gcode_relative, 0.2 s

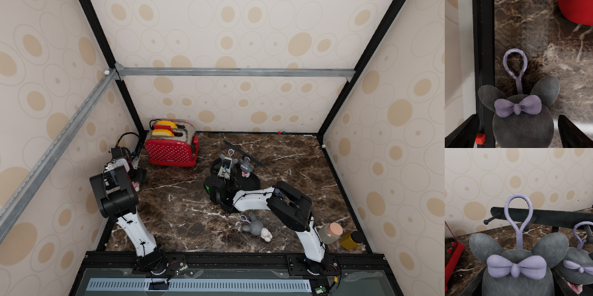R 381 34 160, 96 -25 -8, -26 -96 -9, 58. L 385 508 35, 34 14 -93, 2 -99 -14, 88. Camera -139 71 893, 65 -1 -76, 0 -100 2

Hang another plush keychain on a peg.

T1 G91 G1 X0.0 Y0.0 Z0.0 A-0.4 B0.0 C0.0 S48.1
T2 G91 G1 X0.1 Y0.2 Z0.3 A0.1 B0.1 C-0.3 S88.1
